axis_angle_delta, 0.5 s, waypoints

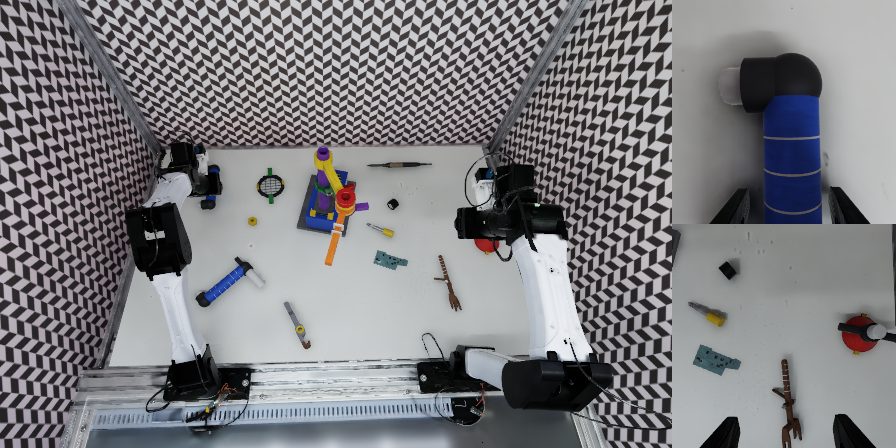R 298 -317 245, 47 1 -88, 1 -100 0, 59. L 574 377 17, 50 -6 -86, 3 -100 9, 51. Camera -92 19 943, 49 -3 -87, -3 -100 2

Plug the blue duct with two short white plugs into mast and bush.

left position: 0.1 -0.2 0.0; rotation: 0.25 -0.81 -0.53 0.1; gripper: 1.0
